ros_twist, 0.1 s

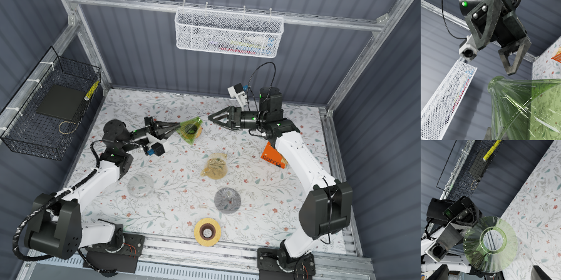R 357 -9 329, 6 98 -19, 49 -19 -85, 69. L 326 114 313, 44 -89 8, -37 -26 -89, 5. Camera -124 -23 956, 54 3 -84, 10 -100 3

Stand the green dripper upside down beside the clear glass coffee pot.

right_twist: {linear: {x: 0.006, y: 0.087, z: -0.007}, angular: {x: 0.06, y: 0.01, z: 0.01}}
right_gripper: {position: 0.070}
left_twist: {linear: {x: 0.000, y: 0.000, z: 0.000}, angular: {x: 0.00, y: 0.00, z: 0.00}}
left_gripper: {position: 0.000}
